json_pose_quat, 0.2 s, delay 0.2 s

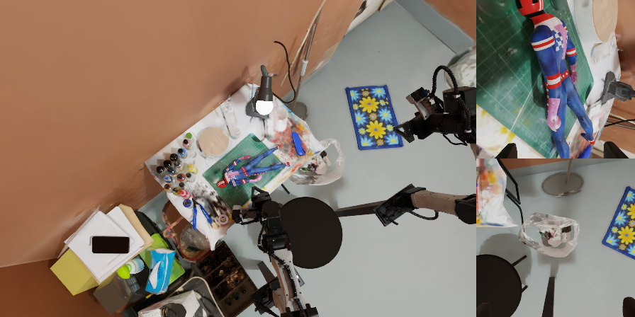R 270 -355 315, 47 1 -88, 0 -100 -1, 94. L 352 194 120, 77 -13 -63, 57 -30 76, 59. Camera 283 312 1185, 21 -13 -97, -53 -85 0
{"right": {"position": [0.270, -0.355, 0.315], "rotation": [0.006, -0.970, 0.002, -0.242], "gripper": 0.094}, "left": {"position": [0.352, 0.194, 0.120], "rotation": [0.298, 0.744, 0.509, 0.312], "gripper": 0.059}}

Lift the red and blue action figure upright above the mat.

{"left": {"position": [0.356, 0.192, 0.135], "rotation": [0.337, 0.716, 0.500, 0.352], "gripper": 0.060}}
